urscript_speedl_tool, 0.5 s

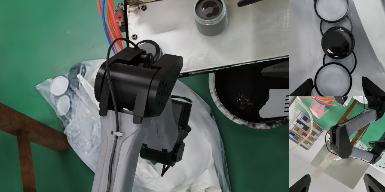R 31 459 220, -92 39 1, 25 60 -76, 89. L -207 976 224, -31 88 36, 75 -1 67, 81. Camera 1013, -24 92 31, 97 25 0

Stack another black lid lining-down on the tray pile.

speedl(in_tool([0.000, 0.000, 0.000, 0.00, 0.00, 0.00]), a=5) # right
rq_move(8) # right
speedl(in_tool([-0.001, -0.001, 0.000, 0.00, 0.00, 0.00]), a=5) # left
rq_move(29) # left
